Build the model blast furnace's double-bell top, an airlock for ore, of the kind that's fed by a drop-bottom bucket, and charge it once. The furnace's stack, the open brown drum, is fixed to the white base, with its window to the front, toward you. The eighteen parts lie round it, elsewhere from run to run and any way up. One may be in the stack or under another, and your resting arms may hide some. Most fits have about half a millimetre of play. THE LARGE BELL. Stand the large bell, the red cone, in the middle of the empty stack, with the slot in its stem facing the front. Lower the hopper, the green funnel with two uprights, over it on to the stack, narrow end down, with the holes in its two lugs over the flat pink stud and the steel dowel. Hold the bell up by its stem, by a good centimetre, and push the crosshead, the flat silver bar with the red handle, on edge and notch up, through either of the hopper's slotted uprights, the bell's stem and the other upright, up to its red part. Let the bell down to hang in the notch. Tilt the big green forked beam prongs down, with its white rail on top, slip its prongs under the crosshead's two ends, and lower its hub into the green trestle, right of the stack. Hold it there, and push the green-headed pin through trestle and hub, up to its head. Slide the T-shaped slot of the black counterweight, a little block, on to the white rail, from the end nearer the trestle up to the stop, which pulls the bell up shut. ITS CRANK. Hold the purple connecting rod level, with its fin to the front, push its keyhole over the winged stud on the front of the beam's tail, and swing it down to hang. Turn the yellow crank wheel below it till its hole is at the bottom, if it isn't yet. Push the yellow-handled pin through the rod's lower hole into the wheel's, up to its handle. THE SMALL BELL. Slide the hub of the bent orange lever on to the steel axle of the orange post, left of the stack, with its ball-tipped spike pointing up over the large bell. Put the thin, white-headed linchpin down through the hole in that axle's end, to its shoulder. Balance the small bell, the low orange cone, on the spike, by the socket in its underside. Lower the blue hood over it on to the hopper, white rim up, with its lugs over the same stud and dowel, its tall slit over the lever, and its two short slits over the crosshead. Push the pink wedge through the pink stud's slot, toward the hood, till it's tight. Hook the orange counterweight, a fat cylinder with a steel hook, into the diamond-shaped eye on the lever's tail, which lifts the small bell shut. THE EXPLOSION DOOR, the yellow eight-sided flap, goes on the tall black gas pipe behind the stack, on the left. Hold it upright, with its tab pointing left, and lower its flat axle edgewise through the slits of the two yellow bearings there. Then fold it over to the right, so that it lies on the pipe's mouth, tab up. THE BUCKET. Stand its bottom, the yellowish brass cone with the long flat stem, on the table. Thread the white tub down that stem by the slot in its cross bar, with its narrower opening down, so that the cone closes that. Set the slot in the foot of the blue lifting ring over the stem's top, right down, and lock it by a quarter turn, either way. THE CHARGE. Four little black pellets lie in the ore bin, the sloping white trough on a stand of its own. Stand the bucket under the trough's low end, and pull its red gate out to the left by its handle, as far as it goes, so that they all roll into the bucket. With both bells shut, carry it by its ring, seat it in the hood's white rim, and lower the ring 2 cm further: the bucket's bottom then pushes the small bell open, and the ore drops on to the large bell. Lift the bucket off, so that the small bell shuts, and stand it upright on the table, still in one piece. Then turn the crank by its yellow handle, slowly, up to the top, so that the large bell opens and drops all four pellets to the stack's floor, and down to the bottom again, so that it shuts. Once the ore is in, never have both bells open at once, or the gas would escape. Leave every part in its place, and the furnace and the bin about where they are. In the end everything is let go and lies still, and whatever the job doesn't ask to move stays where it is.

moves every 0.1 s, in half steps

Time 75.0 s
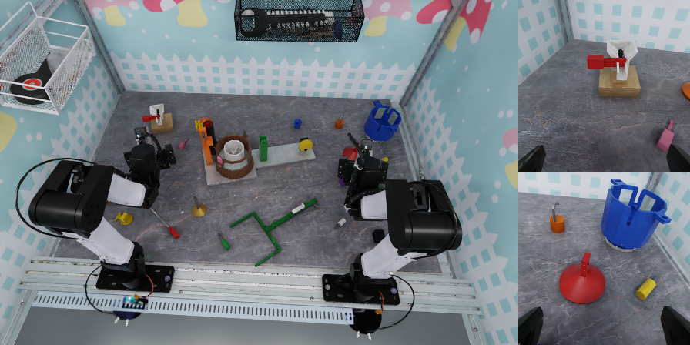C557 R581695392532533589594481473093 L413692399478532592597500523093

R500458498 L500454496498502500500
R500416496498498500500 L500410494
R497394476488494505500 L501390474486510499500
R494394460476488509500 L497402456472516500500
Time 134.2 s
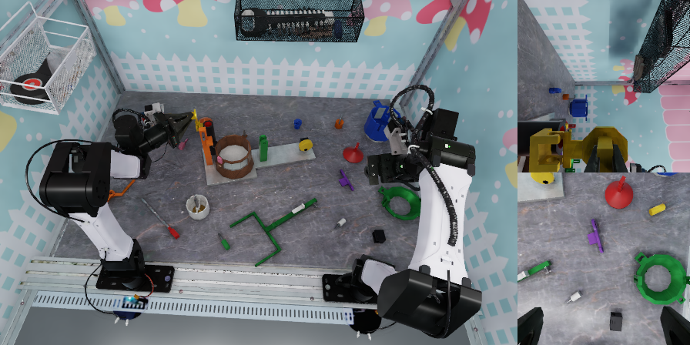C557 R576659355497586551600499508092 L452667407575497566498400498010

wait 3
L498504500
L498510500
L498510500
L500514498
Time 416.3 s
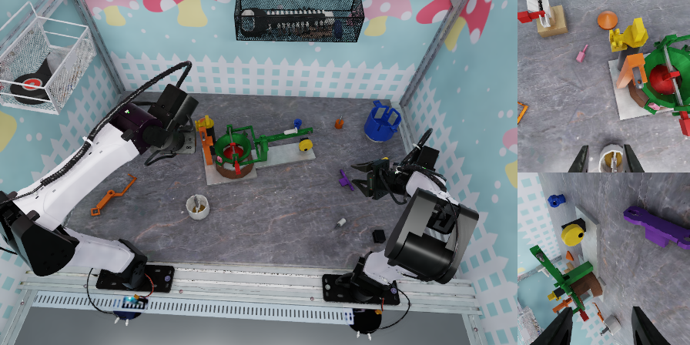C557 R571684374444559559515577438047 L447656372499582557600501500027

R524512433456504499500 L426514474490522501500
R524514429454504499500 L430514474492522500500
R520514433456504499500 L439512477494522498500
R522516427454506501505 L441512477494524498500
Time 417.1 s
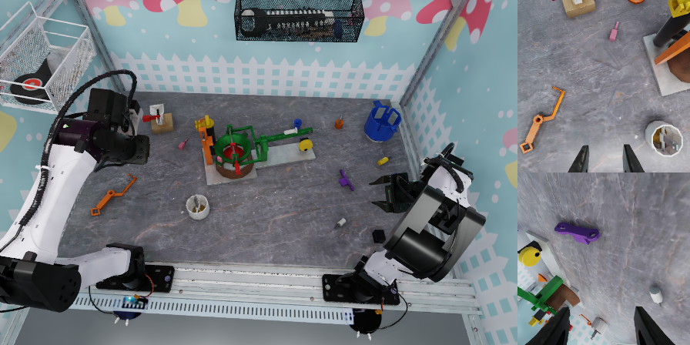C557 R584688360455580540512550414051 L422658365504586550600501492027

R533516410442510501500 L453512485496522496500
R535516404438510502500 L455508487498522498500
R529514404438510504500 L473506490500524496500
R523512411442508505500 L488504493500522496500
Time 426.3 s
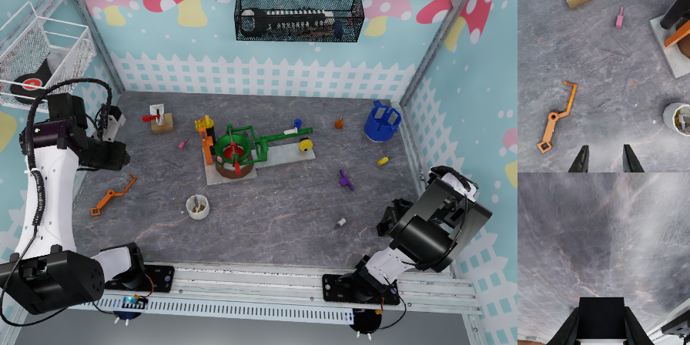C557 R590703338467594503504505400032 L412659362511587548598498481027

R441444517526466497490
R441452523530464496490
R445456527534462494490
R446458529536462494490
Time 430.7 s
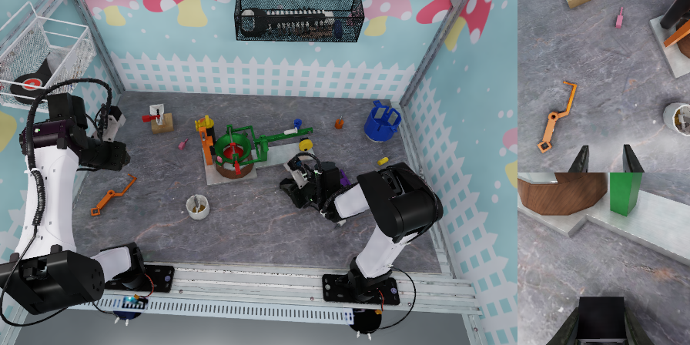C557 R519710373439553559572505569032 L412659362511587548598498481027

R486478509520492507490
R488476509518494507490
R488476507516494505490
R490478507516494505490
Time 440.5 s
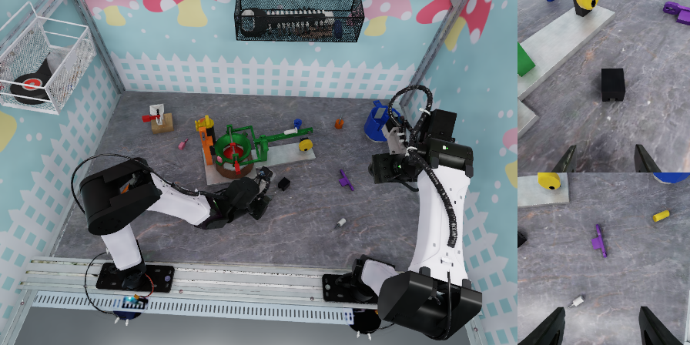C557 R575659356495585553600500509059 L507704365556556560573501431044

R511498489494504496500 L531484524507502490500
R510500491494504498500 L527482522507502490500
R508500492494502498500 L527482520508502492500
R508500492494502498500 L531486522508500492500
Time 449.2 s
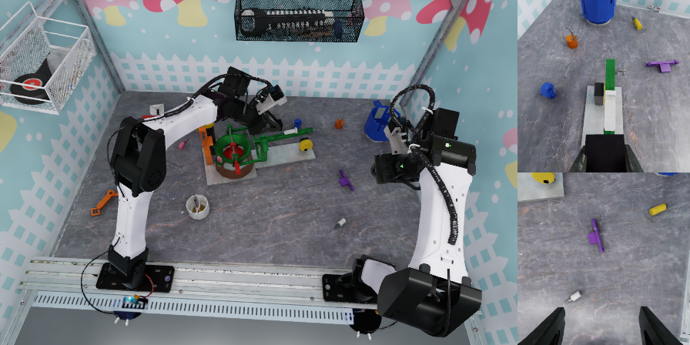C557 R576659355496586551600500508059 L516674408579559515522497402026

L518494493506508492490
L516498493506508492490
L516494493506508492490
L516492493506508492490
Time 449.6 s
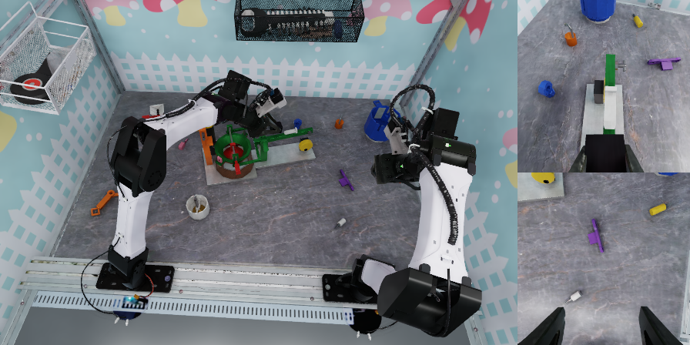C557 R576659355496586551600500508059 L516677408579559515521497402026

L518490493506508492490
L518488493504506492490
L516486493504506492490
L514484495504506492490
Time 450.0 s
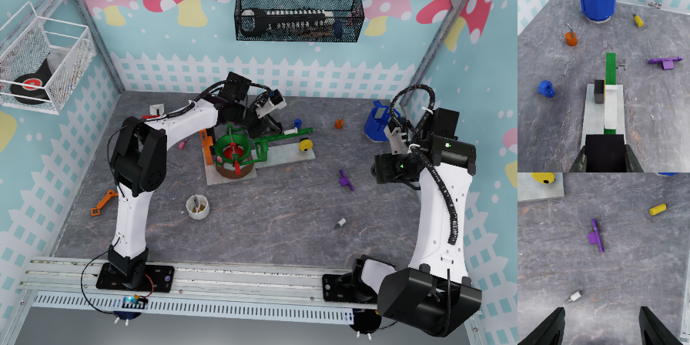C557 R576659355496586551600500508059 L516677408579559516521497402026

L514482495504506492490
L516482493504506492490
L516482493502506494490
L516482493502506494490
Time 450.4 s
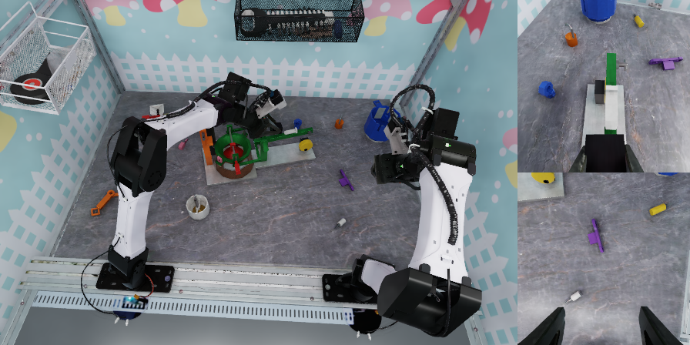C557 R576659355496586551600500508059 L516678408579559516521498402026

L514482493502506494490
L514480493502506494490
L514480493502506494490
L514480493502506494490
L514480493502506494490
L514480493502506494490
L514480493502506494490
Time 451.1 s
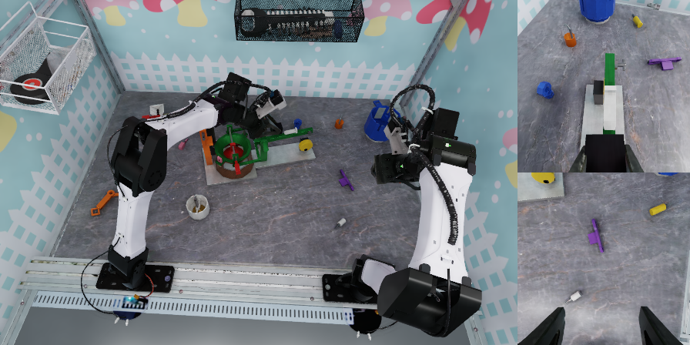C557 R576659355496586551600500508059 L516678407580558515521497402026

L510482497504504494490
L508482500504504496490
L508484500504502496490
L508484502
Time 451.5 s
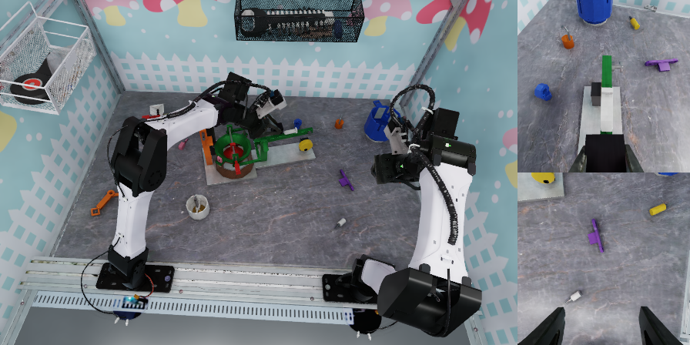C557 R576659355496586551600500508059 L516677407581557514520497402026

L506486502
L506486502
L506486502
L506484502
L506486502
L506486502
L506486502
L506486502
L506486502
L506486502
L506488502
L506488500
L506488502
L506488500
L506488500
L506488500
L506488500
L506488500
L506488500
L504496500
L502502498504502496490
L500508498
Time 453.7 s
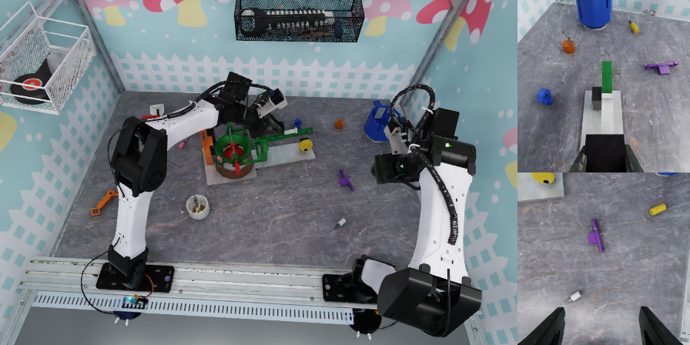C557 R576659355496586551600500508059 L518676408582555515519499402026

L498518496504502498490
L494528492
L492530492500502500490
L494524492
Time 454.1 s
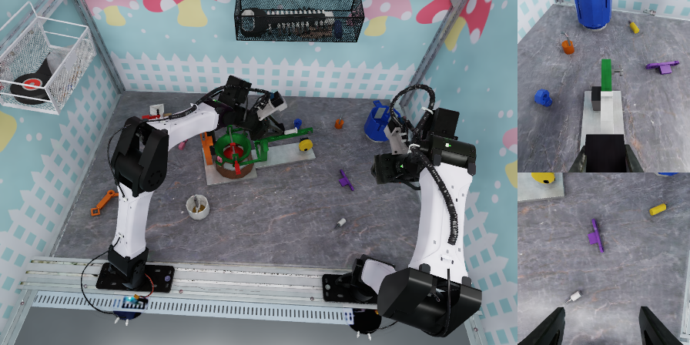C557 R576659355496586551600500508059 L518678407583554515518499402026

L494516494
L494512496
L492512494
L492514494
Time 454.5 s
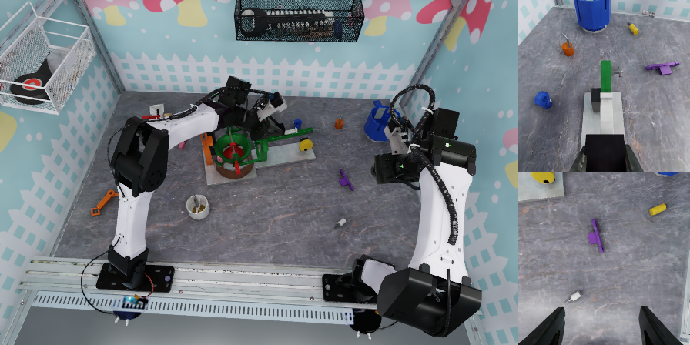C557 R576659355496586551600500508059 L518678407583553515518500402026

L492514494
L492514494
L492516494
L492516494
L492516494
L492516494
L492516494
L492514494
L492510496
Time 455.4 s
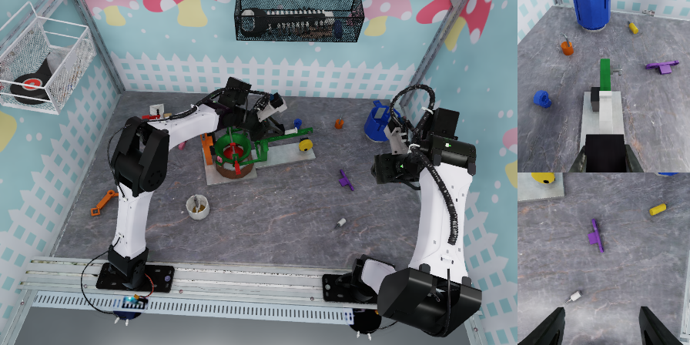C557 R576659355496586551600500508059 L518679407583554515517500402026

L492510496
L492508496
L492508496
L492510496
L492508496
L492508496
L492508496
L492508496
L492508496
L494506496
L496502498
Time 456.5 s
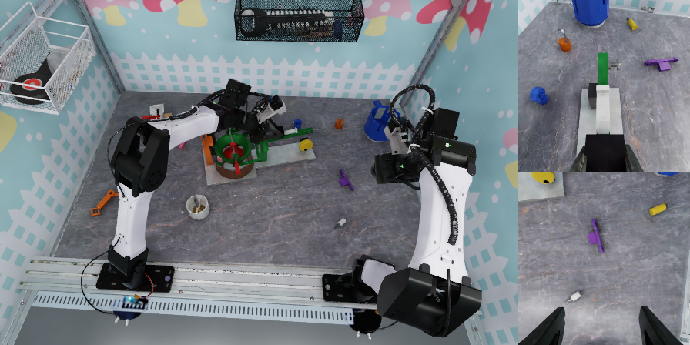C557 R576659355496586551600500508059 L517680406583554514517499401026

hold
L498496500
L498496500
L498496500
L500496498
L500496498
L500496498
L498496500
L498496500
L500500500
L502506502502498498490
L502512502
L502510504
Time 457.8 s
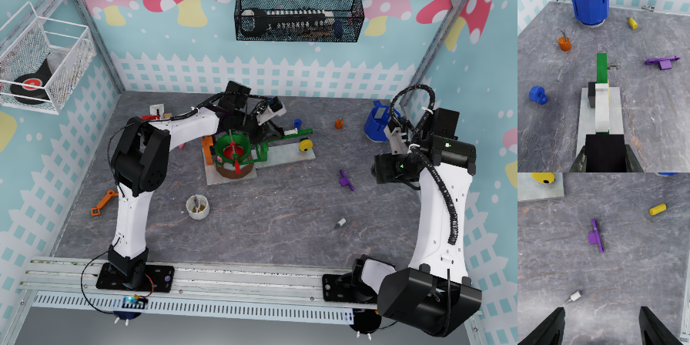C557 R576659355496586551600500508059 L517682406583554514517500401026

L500506504
L500504504
L500504504
L500506502
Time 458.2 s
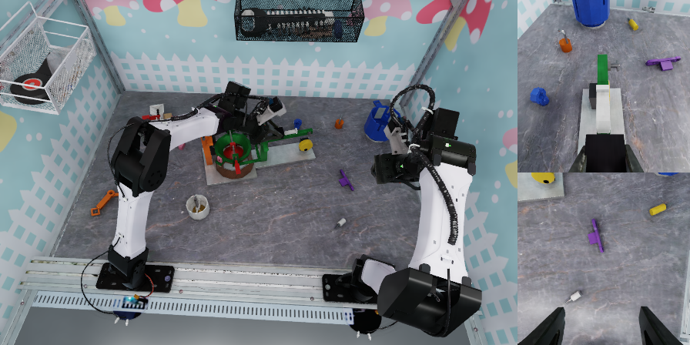C557 R576659355496586551600500508059 L518682407583553515517501401026

L498506502
L498506502
L498506502
L498506502
L498506502
L500506502
L500506502
L500506502
L498506502
L504506502
L508506504
L512508503
L518508505
L522508505
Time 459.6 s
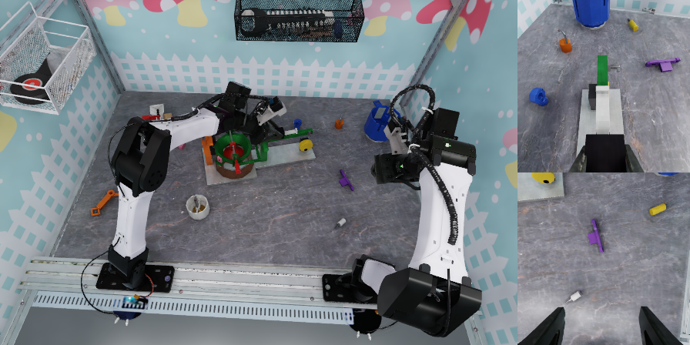C557 R576659355496586551600500508059 L518682406583553515518500402026

L524508507
L527506509
L525500511
L529496510
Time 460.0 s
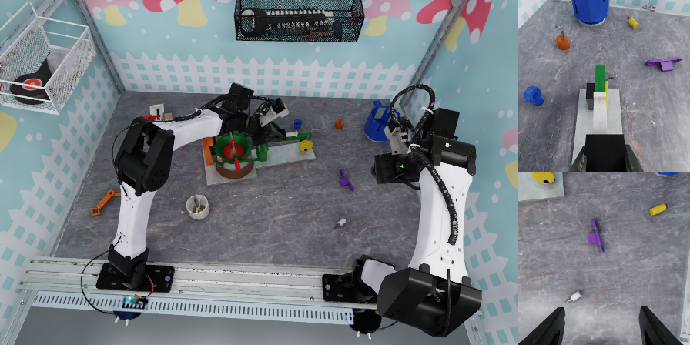C557 R576659355496586551600500508059 L519684406583554514518498402026

L533496510
L533496508
L531496508506502500490
L530496506508502498490
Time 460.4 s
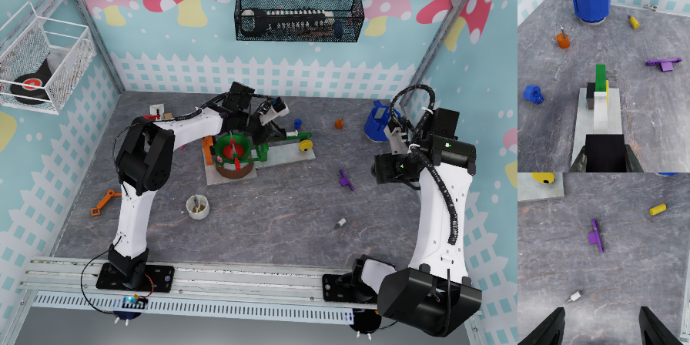C557 R576659355496586551600500508059 L519683407582555514519496402026

L532496506508502498490
L530496506510502497490
L530496506510502497490
L530496506510502497490
L530496506510502497490
L530496506510502497490
L530496506510502497490
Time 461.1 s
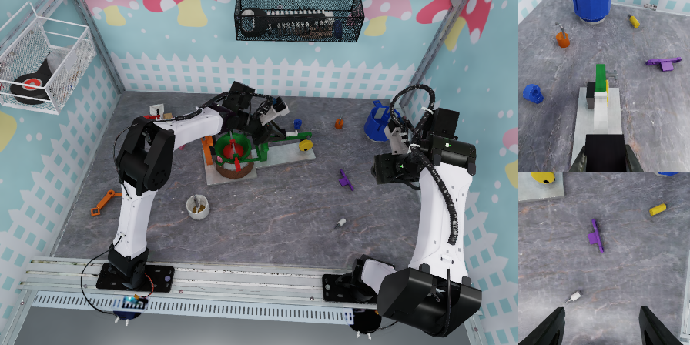C557 R576659355496586551600500508059 L519683407582555514519496402026

L530496506510502497490
L530496506510502497490
L530496506510502497490
L522494507510502495490
L514494507510502495490
L506492506510502495490
L498492506510502495490
L498492506508502496490
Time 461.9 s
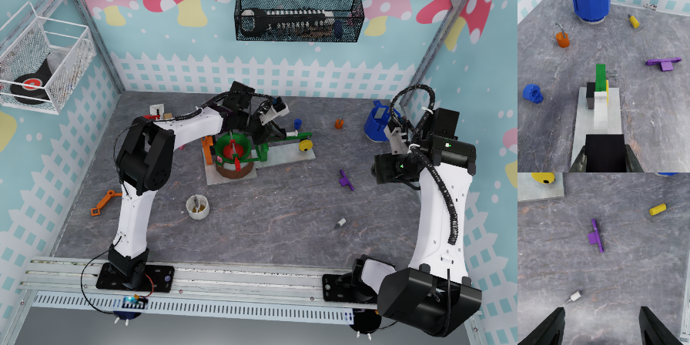C557 R576659355496586551600500508059 L519683407582555513519496402026

L492492504508502496490
L488490505508500498490
L484490505508500498490
L478490503508500498490
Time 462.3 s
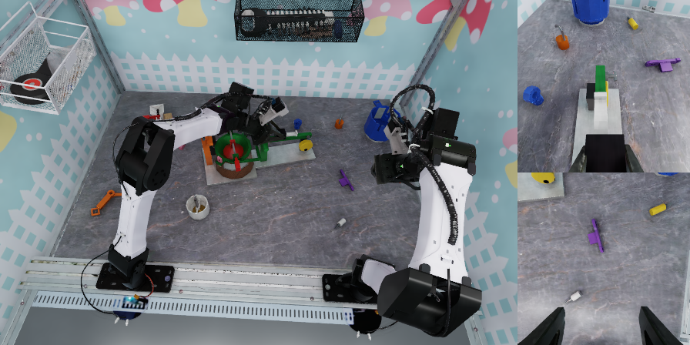C557 R576659355496586551600500508059 L519683407583554513518497402026

L474488503506500498490
L472488502
L474488499
L476488499
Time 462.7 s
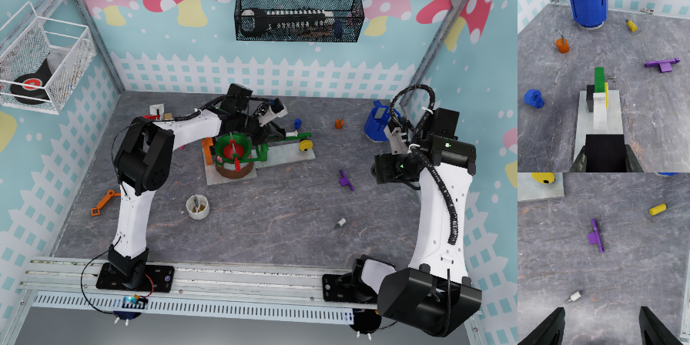C557 R576659355496586551600500508059 L519683407584552513516499401026

L476488499
L476488501
L476488499
L476488499
L476488499
L476488499
L476488499
L478490501
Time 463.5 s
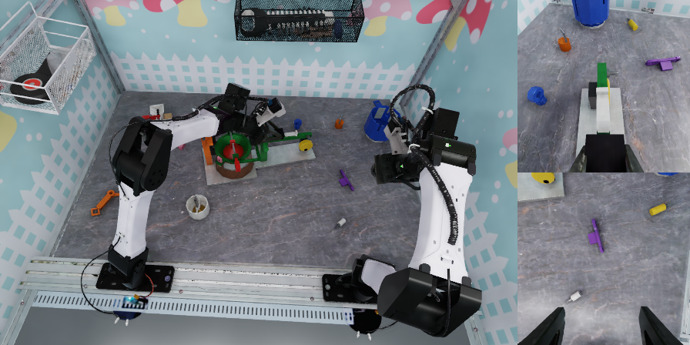C557 R576659355496586551600500508059 L517683407584552514517499402026

L488490499
L496494496
L500498494
L502500494
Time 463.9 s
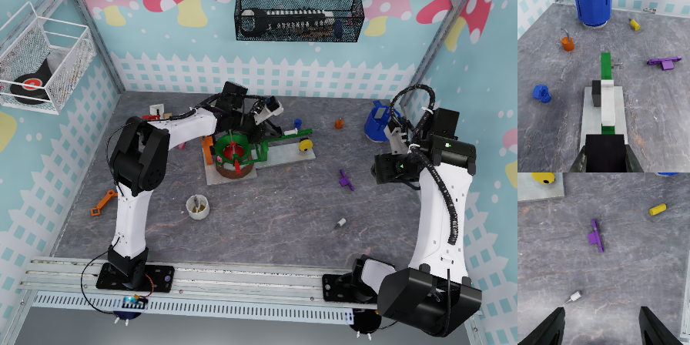C557 R576659355496586551600500508059 L516682408584552515518499402026

L502498494
L502500494
L502498494
L502498494
L502498494
L502498494
L502498494
L502498494
L502498496
hold
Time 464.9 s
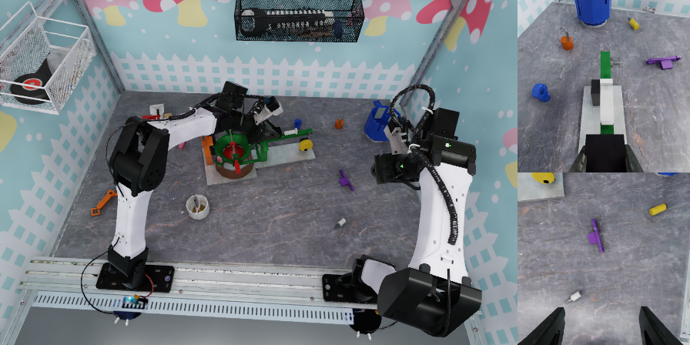C557 R576659355496586551600500508059 L516682407584553515518499402026

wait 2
L506500498
L510502497500500502490
L514504499
L516506499
L516504499
L514504501
L512502501
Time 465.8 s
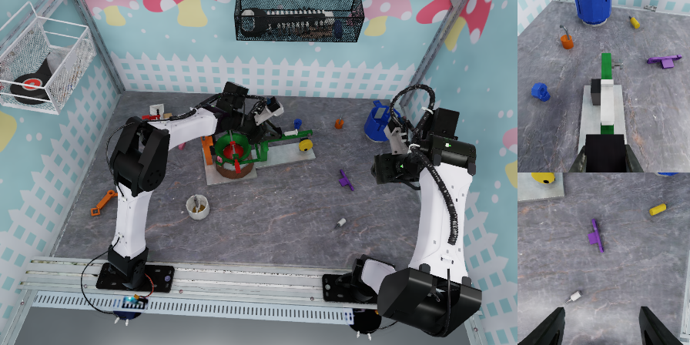C557 R576659355496586551600500508059 L516682407583553515518499402026

L512502501
L512502501
L512502501
L512502501
L512502501
L512502501
L510502501
L506504506
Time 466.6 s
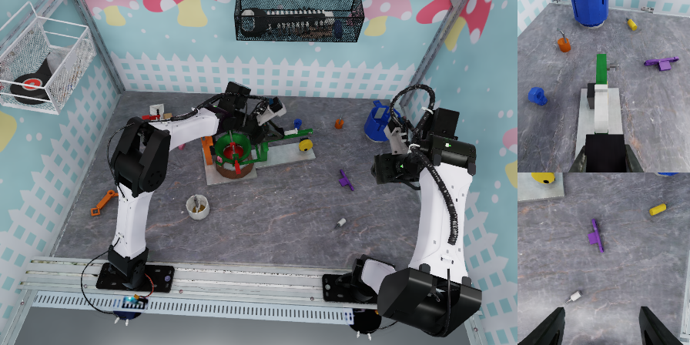C557 R576659355496586551600500508059 L518681406583553514517500401026

L500508508
L499510510
L499510510
L499510510
L498510508
L498510508
L498510508
L498510508
L498510508
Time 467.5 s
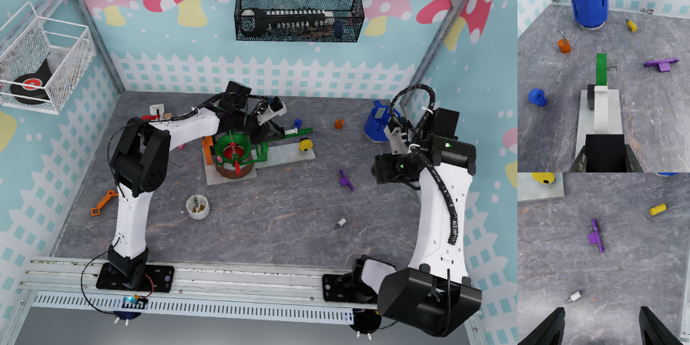C557 R576659355496586551600500508059 L518681406583553514517500401026

L496510508
L496510506
L496506506
L498504504
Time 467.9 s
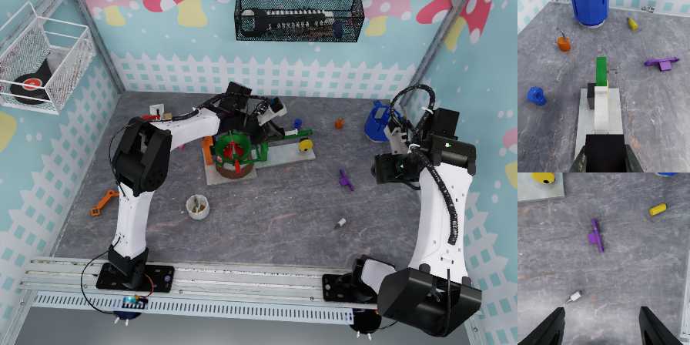C557 R576659355496586551600500508059 L518682406583554514517499402026

L498502504
L498502504
L496502506
L496502506
L496502506
L498502504
L498502504
L498502504
L498502504
L498502504
L498502504
L498502504
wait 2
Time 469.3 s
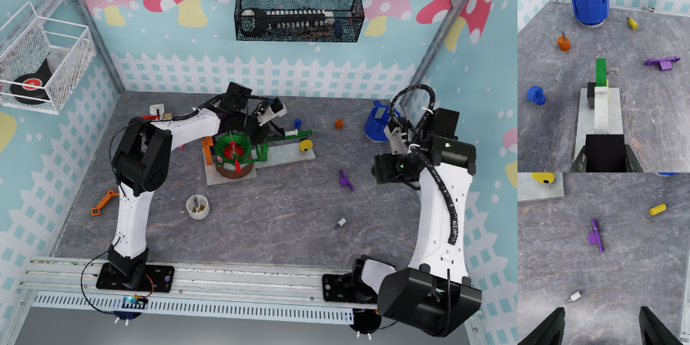C557 R576659355496586551600500508059 L518683406583554514517499402026

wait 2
L502500504
L506500506
L504500506
hold
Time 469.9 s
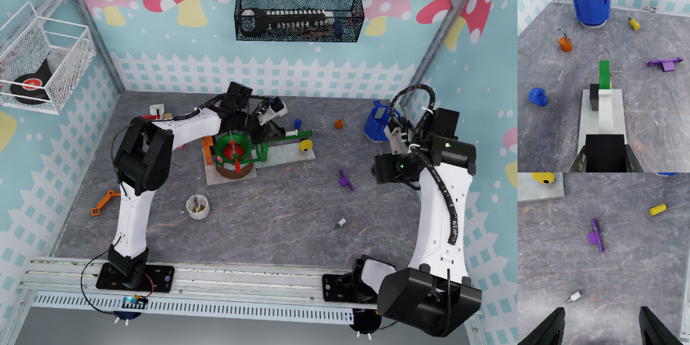C557 R576659355496586551600500508059 L519683407583553515518500402026

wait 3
L504498500
L508498500
L510500501
L510502501
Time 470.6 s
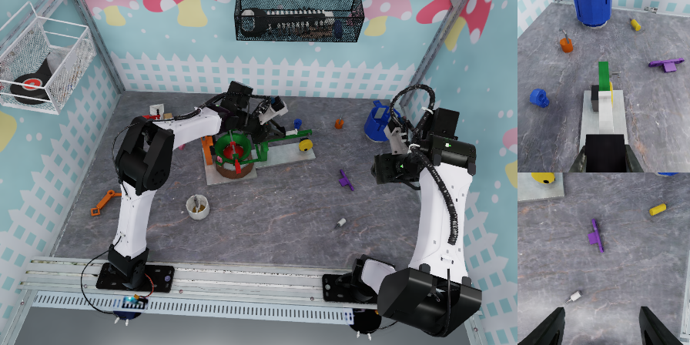C557 R576659355496586551600500508059 L519683408583553515518500402026

L512500501
L514500501
L510498501
L508498502
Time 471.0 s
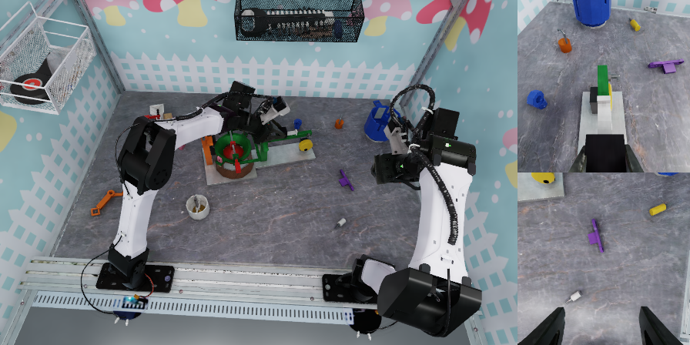C557 R576659355496586551600500508059 L520683408583554514518499402026

L506498502
L504498502
L504498502
L504498502
L504498502
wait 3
